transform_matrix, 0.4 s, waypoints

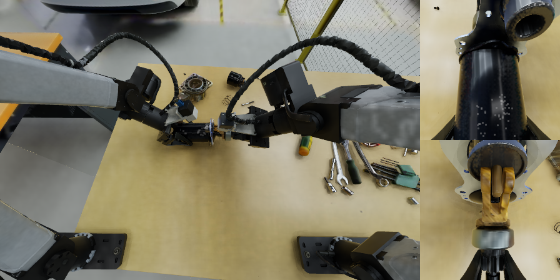R 300 -74 53, 21 52 -83, 97 -3 23, 26. L 307 69 27, -13 -77 -62, -99 8 11, 63. Camera 100 2 450, 41 1 -91, 1 -100 -1
right matrix: -0.096 0.974 0.208 0.300 0.851 -0.028 0.524 -0.074 0.516 0.227 -0.826 0.053; gripper: 0.026
left matrix: 0.033 -0.991 -0.132 0.307 -0.630 0.082 -0.772 0.069 0.776 0.109 -0.622 0.027; gripper: 0.063

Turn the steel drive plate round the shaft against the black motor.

right matrix: -0.110 0.970 0.217 0.304 0.845 -0.023 0.534 -0.068 0.523 0.242 -0.818 0.055; gripper: 0.014
left matrix: 0.042 -0.990 -0.133 0.307 -0.632 0.077 -0.771 0.070 0.774 0.117 -0.623 0.027; gripper: 0.052
